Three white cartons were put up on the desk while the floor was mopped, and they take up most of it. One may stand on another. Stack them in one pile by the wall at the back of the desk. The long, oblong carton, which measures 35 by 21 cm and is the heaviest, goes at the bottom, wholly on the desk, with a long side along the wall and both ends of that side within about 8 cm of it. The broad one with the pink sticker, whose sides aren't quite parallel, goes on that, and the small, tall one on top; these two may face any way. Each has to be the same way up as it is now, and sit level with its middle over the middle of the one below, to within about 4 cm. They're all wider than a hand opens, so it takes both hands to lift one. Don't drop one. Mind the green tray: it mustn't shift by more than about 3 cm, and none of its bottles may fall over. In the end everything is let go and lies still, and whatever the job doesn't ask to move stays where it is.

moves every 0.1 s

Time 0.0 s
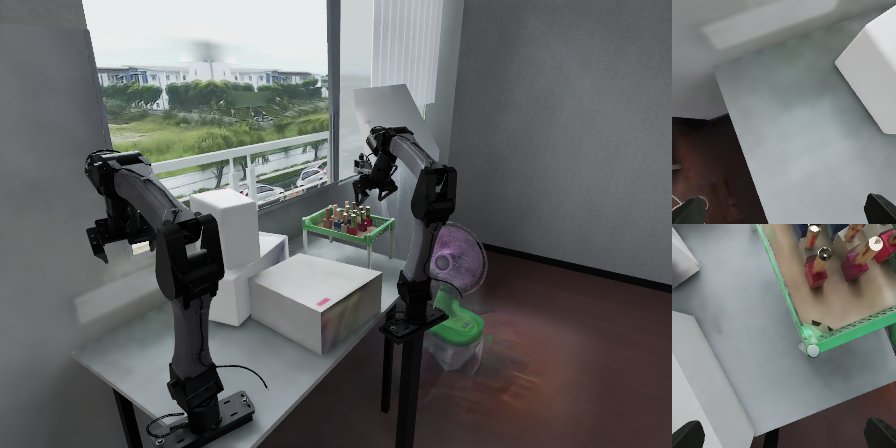C521 R525604556474589537582500558092 L380600452472587540581499559092

R485504504499498503492 L505508512504496493483
R469509508497495506492 L510517524508491485483
R442514515495491511495 L516527541513485476491
R422518520492490516500 L520531556517482470500
R409518522491489519500 L520529562518480470500
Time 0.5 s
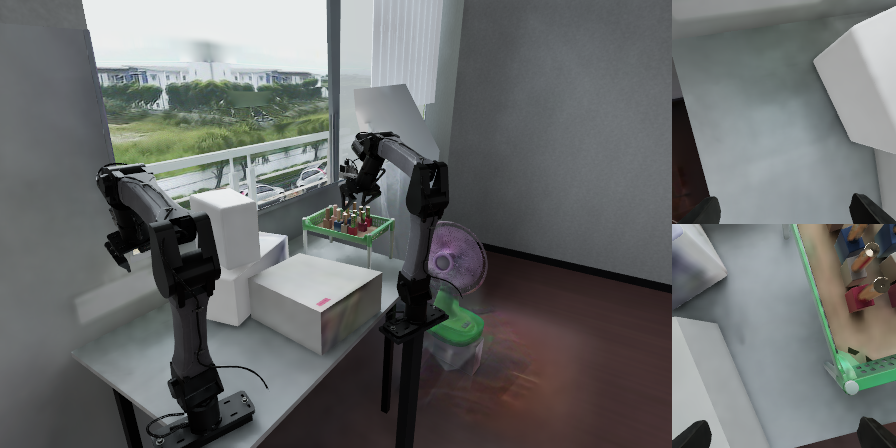C521 R509610559465590527575509565085 L385611461485589543570479568076

R405513522492490521500 L519524562518480471500
R403507522494490523500 L518518561517481472500
R402503522495489524500 L517515559517482472500
R402504522494489525500 L517514557516483472500
R402506522493488526500 L518514554515484472500
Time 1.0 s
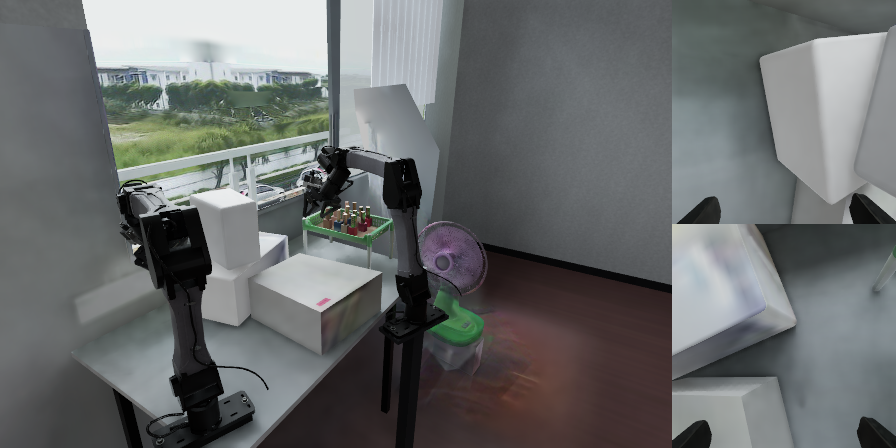C521 R478620566447584512563529572085 L391621479500585553544452576076

R403507522492487527500 L518511552515485473500
R403506522491486528500 L518510550514486474500
R408505521491486528500 L517507545513488476500
R414505518491486528500 L515506542512489478500
R432502510492487524500 L512502534511491483500
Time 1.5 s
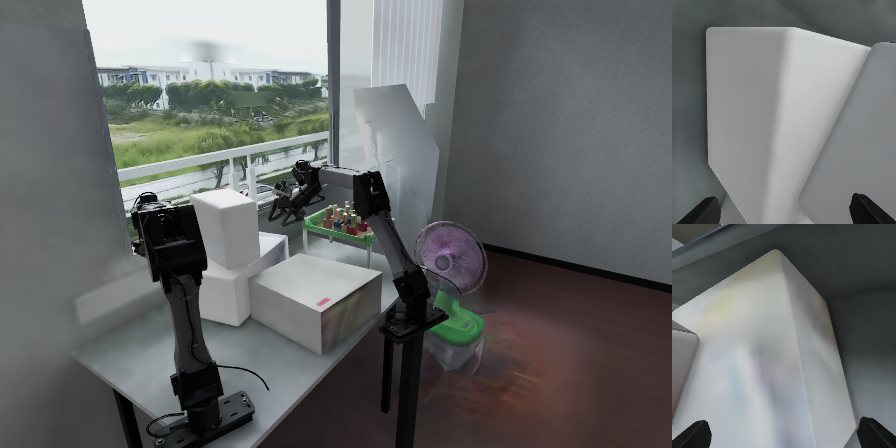C521 R441631578425566493539553575084 L397629495512575565511434574076

R446499504492488520500 L510500528509493486500
R467493497494491515500 L507496519507496491500
R480489494496494511500 L505495514506498494500
R490489491497495507500 L504497509504500496500
R492491493498496505500 L505499506503501497500
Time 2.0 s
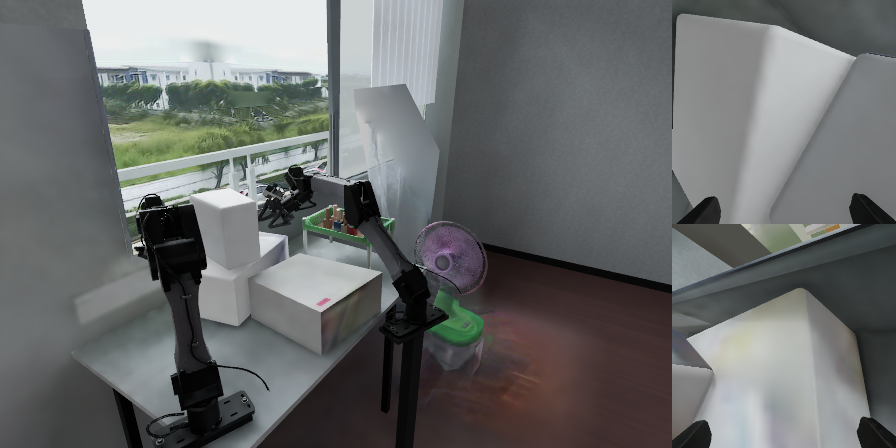C521 R432631580419556486528560575084 L397629500513571570501430571076

R493493493498497504500 L506499505502502497500
R493493494498497504500 L506499504502503497500
R493495495499497503500 L505499504502502498500
R495496497500498503500 L503500503
R497500499 L502500501
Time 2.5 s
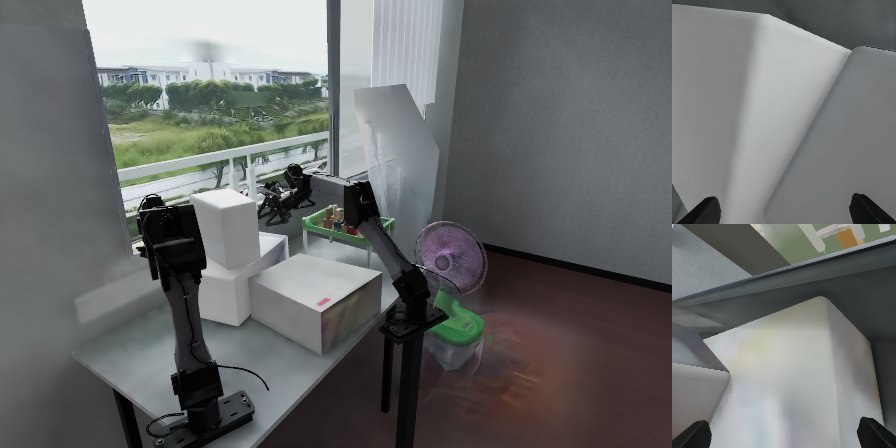C521 R430628578417552483523562575084 L398629501515569571500428570076

R500504500
R501506501
R501506501
R501506500
R501506500
R501506500
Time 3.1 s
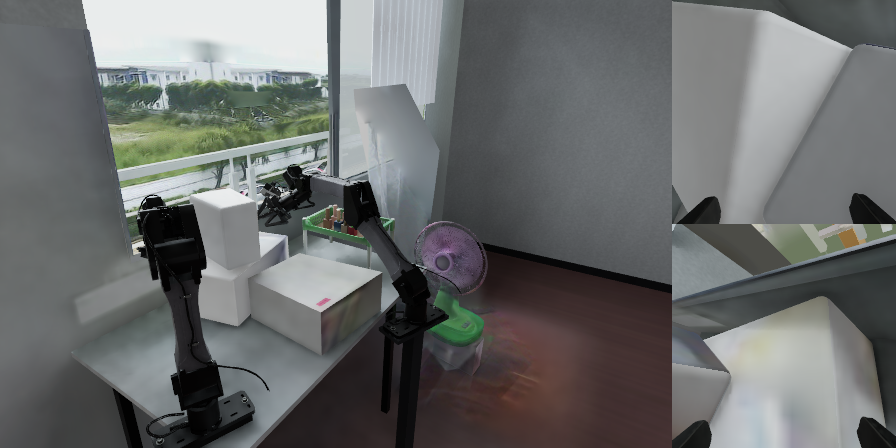C521 R430629578417552482523562575084 L399629501516569571500428569076

R501502501
hold
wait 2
R499512501497500496500 L501513500499500500500
R497523501495500494500 L503526500498501500500
R497536496492500491500 L505538503497501499500
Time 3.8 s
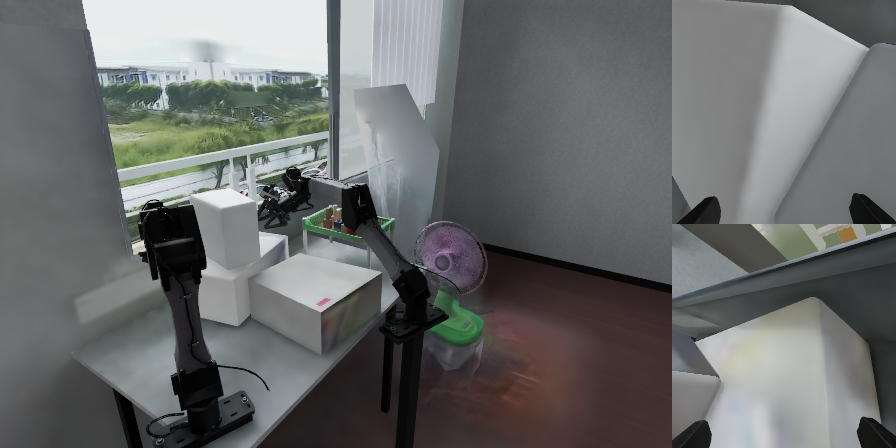C521 R429633579417553482524563574084 L400634500517570570500429571076

R500543488489500489500 L503541508
R501530486492500491500 L500529510
R500507484496500495500 L498514514
R500490483500500498500 L498500518503499503500
R500484485 L498495519503499503500
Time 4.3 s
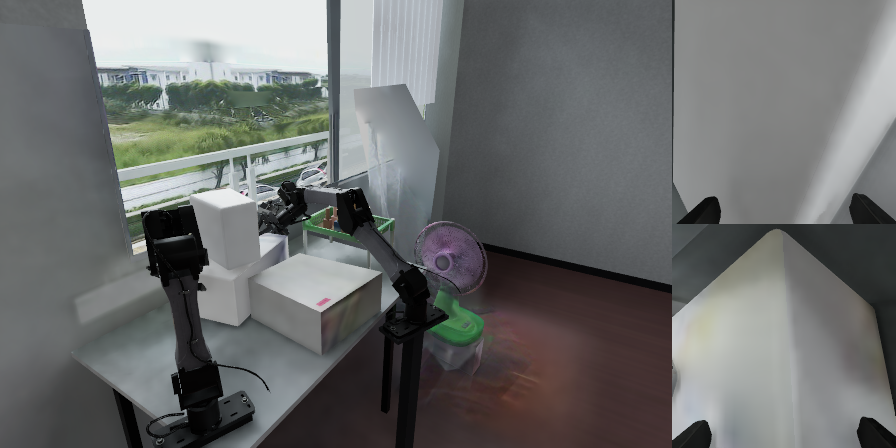C521 R428645575422558475529568568084 L403644503520571568500431572076

R499473489505501502500 L496493518503498503500
R495475483502499502500 L492485516505498504500
R492478478500496503500 L490478516508498505500
R492479479499496503500 L490477515508498505500
R492479474498495503500 L492475517510499506500
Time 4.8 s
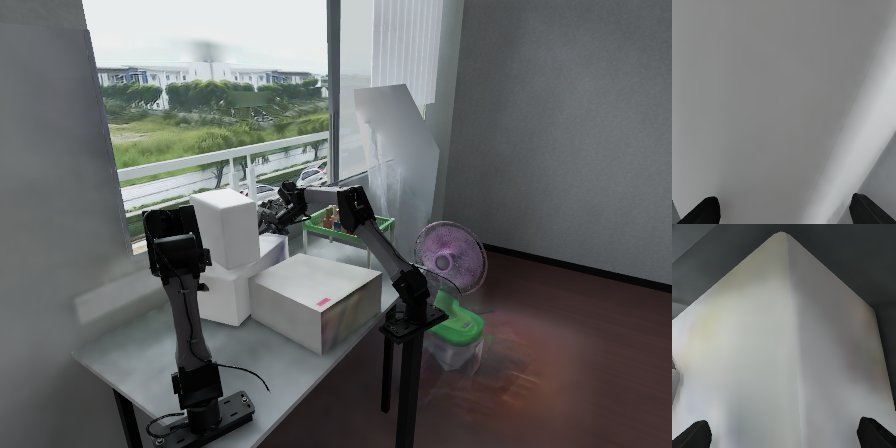C521 R428645574422557477529567568084 L403645504520571568499431572076

R492479470497494503500 L493473519511500506500
R491479467496493503500 L493471520512500506500
R491479464495492503500 L494470521512501506500
R490479462494491502500 L494468522513501506500
R490479459494491502500 L495467524514501506500
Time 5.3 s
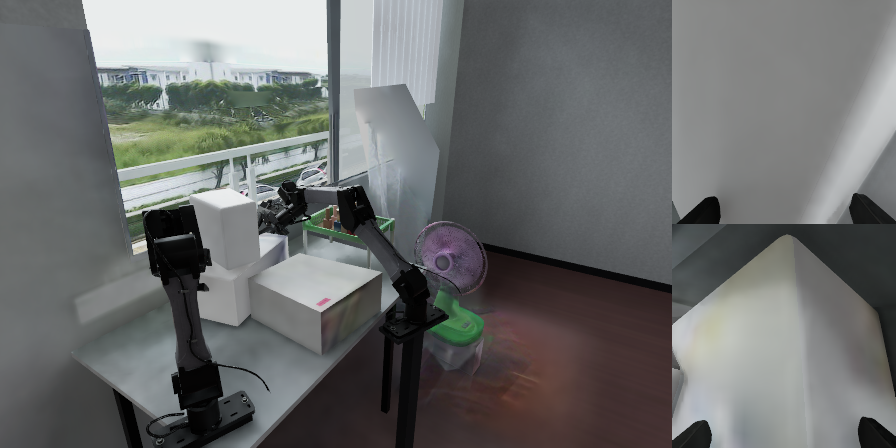C521 R428644574421557476528568568084 L403645504520571568499431572076

R490479457493490502500 L495465525515502506500
R489479456493490502500 L496465525515502506500
R490479456493490502500 L496465525515502506500
R490479456493490502500 L495465525515502506500
R490479456493490502500 L496465525515502506500
R490479456493490502500 L496465525515502506500
R490479456493490502500 L495465525515502506500
R490479456493490502500 L495465525515502506500
R490479456493490502500 L496465525515502506500
R490479456493490502500 L496465525515502506500
R501477462494494501500 L498466532516505505500
R512474469495499500500 L501467539516509505500
R511474468495499500500 L501467539516509505500
R516475470495502500500 L506468543516513504500
R516475469495503502500 L511469542516516504500
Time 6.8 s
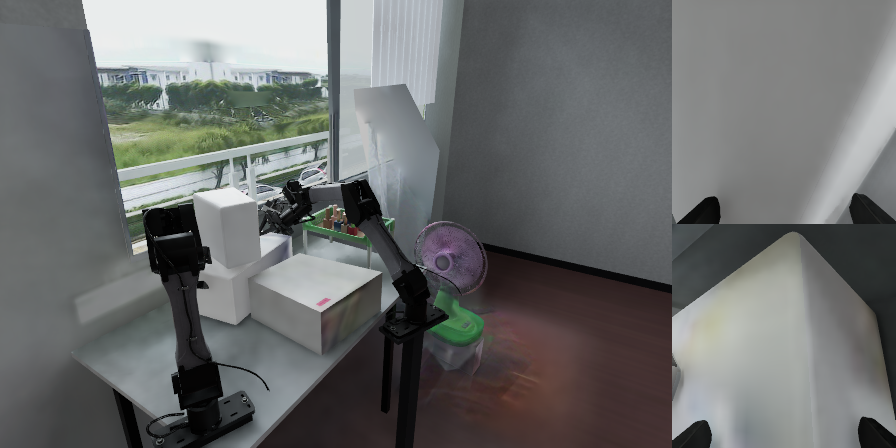C521 R433644575420559484534564569084 L402645508522571567502431572076

R515474468494502502500 L513470540516516504500
R511474469493501503504 L516471539516517503500
R506475468493500504500 L518472535515517502500
R506475467494499503500 L519472535514517501500
R506476468494499503500 L521473533514517500500
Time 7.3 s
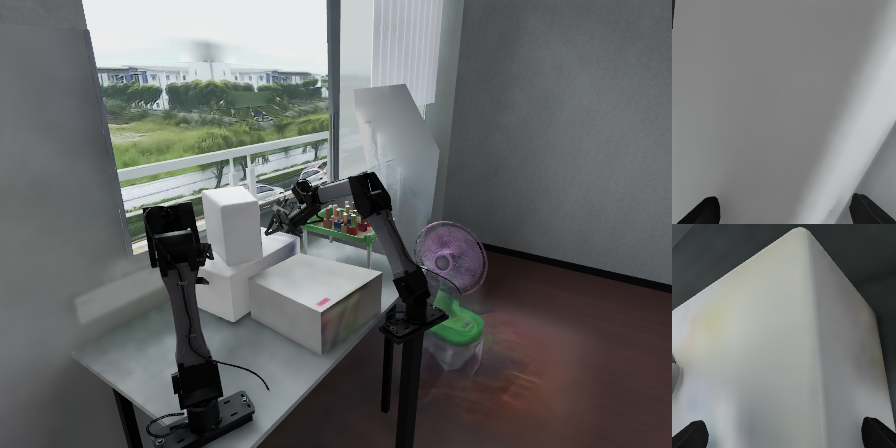C521 R440644576420560495543562566088 L402645514526570567509430570076

R502476467493497503500 L522473529514516500500
R501476466493496504500 L523474528513515499500
R501476466493496504500 L524474528513515499500
R502476467494497504500 L524474529513516498500
R501476467494496504500 L525474528513516498500
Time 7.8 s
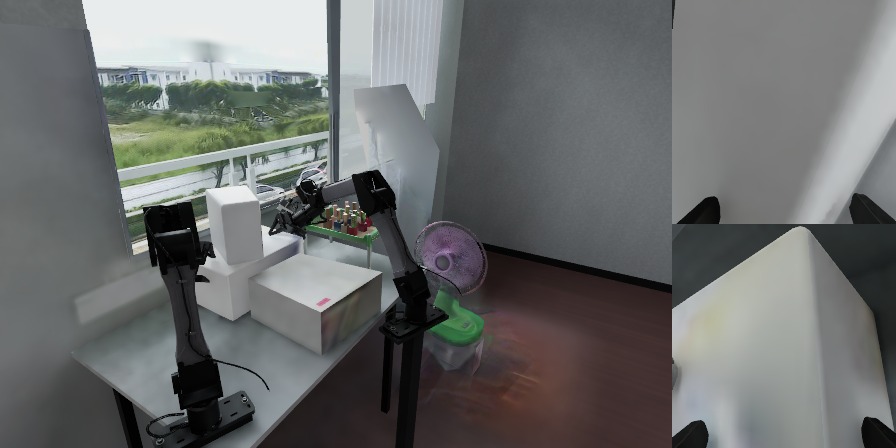C521 R444644577421561500547561564088 L402645517529570565513429569076

R498476467494495505500 L525475526513514498500
R495476466494493505500 L525475523513513498500
R493476466494493505500 L524475522512512498500
R492476466494492505500 L524475522512512497500
R492476466494492505500 L524475522512512497500
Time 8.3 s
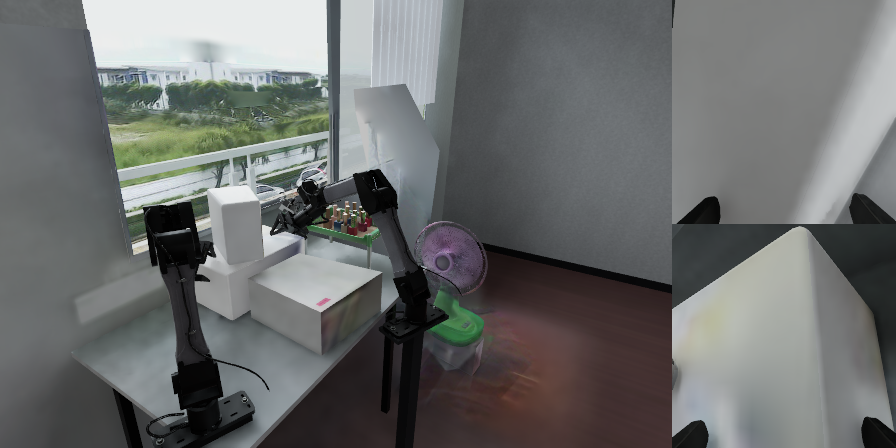C521 R445644577421561501548561563088 L402645517530570565515429569076

R492476466494492505500 L524475522512512497500
R492476466494492505500 L524475522513512497500
R492476466494492505500 L524474522513512497500
R499488486497496502500 L510487508506506499500
R505500506500500499500 L496500494500500500500
R506495507 L491492481
R507489508 L487485468
R506482508 L490471463
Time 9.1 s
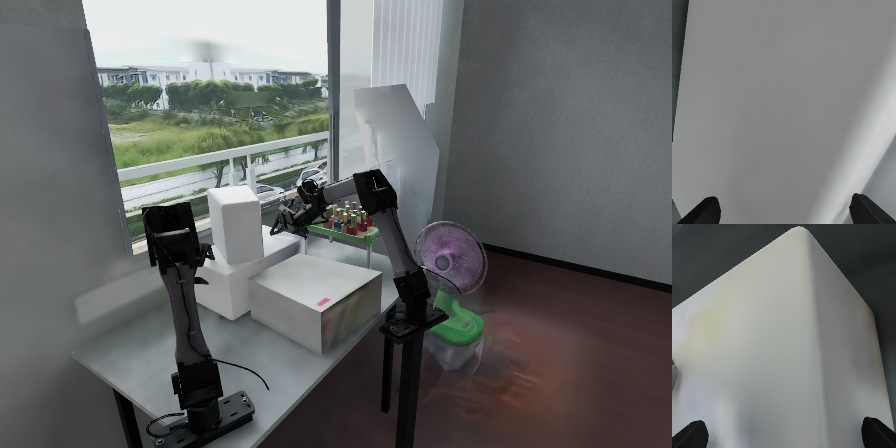C521 R445644577421561501548562562088 L400645514531570565514430570076

R508475509 L494459462
R512464509502505497500 L502454473504505503500
R517458507503509495500 L506456482507509505500
R518440499502514494483 L501453486510510508516
R518418493502518496483 L495445486512510510516
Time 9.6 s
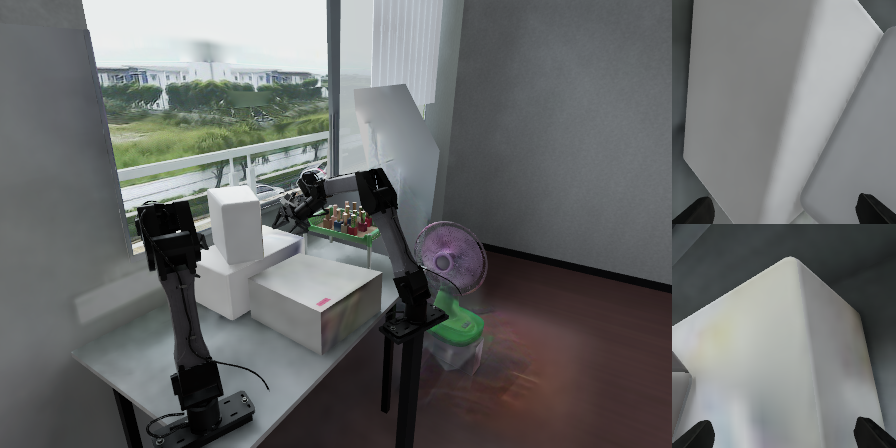C521 R447639580424564503553560559081 L400634507531568567520427565083

R513394482502518501491 L491437485514509512509
R506383468502516505500 L490434485515508513500
R500390456500515507500 L492432490517511516500
R499404451498515506500 L494432495519513518500
R499421452497517504500 L500428507523517523500
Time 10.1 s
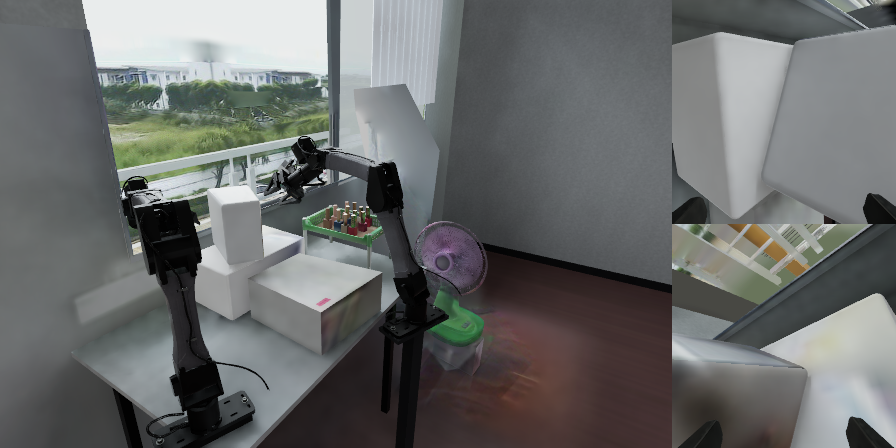C521 R442602567421559515558565550072 L394612507527558577541421546091

R499430456498518503500 L506425515526521527500
R500439461500519503500 L517426525527523530500
R501443466502520503500 L524432534527525532500
R500454471502519503500 L536448541522525531500
R498462475502519503500 L540458545520523531500
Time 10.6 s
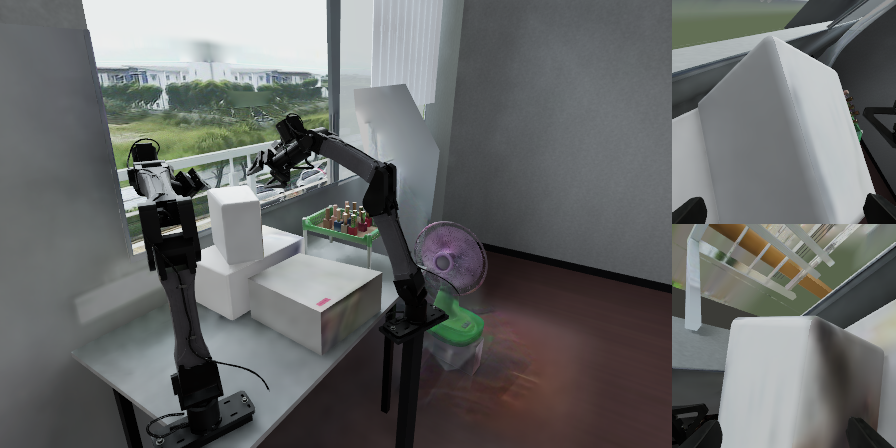C521 R435581548419553525558569542072 L402586519532542585574433505091

R497480484501516502500 L535468536516517526500
R497493492499514500500 L528475527513511522500
R503499501500512498500 L511485515508504515500
R507496507501510499500 L499492508505500510500
R510493507502508499500 L492496504503498507500
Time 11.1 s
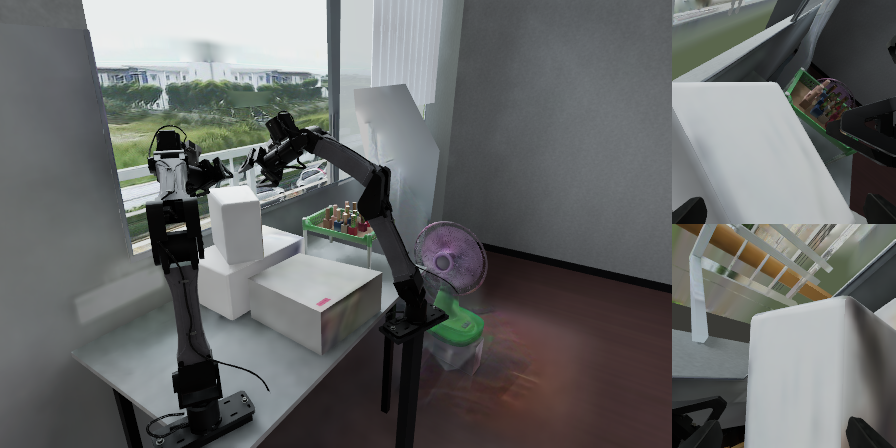C521 R431580543421553531561571535072 L414579528538538585584448485091

R511491506503507500500 L492497503502497505500
R510490505503506500500 L492497503502497504500
R510491505503505500500 L493497503502498504500
R509491503502504500500 L494497503502498504500
R507490501502502501500 L496496502502499503500
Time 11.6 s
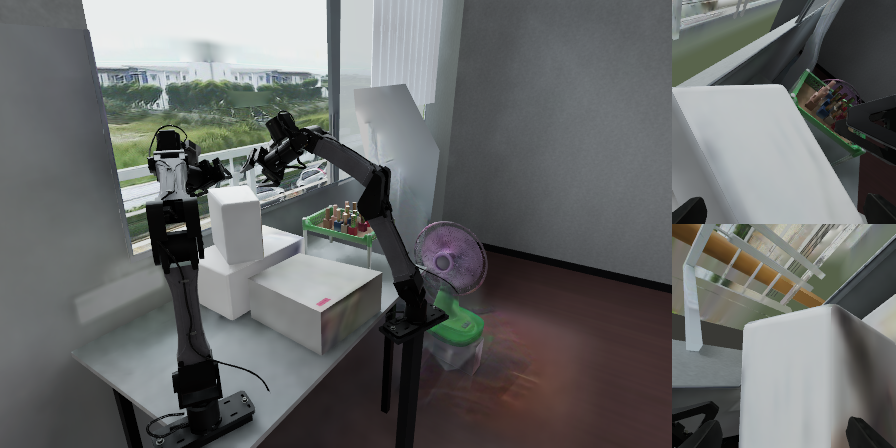C521 R432580545423554534564569534072 L413579528536538585586451486091

R506490500 L498497502
R504493499 L499497501
R503494498 L500498501
R503494498
R503494498
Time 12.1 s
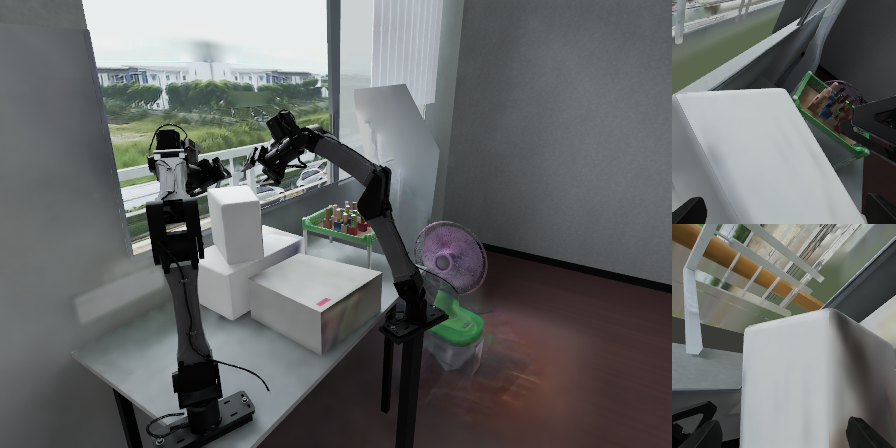C521 R432579545423553536564569533072 L412578529535538586587452486091

R503494498
R502495498
R501497499
hold
R498503500
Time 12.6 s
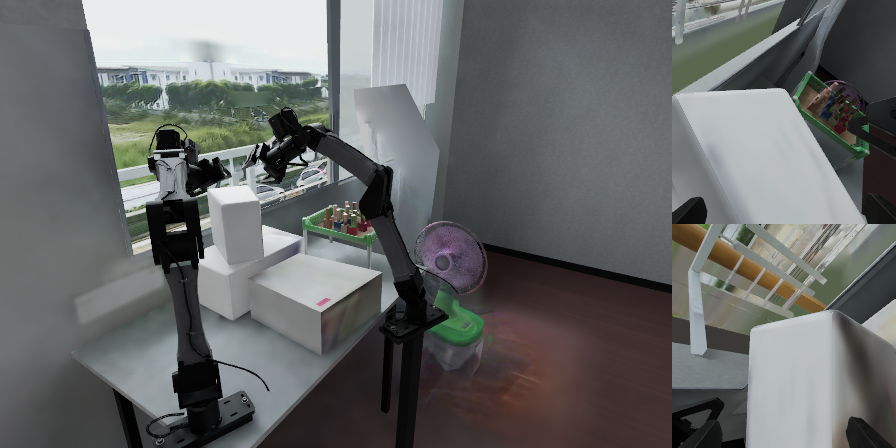C521 R433577545423552536563570534072 L412578529535538586587453486091

R498503500
R498503500
R498503500
R499503500
R499503500
R499502500
R499498500
R499497500
R499497500
R496510498499500498500 L499513499499500499500
R493523497498499495500 L497527498
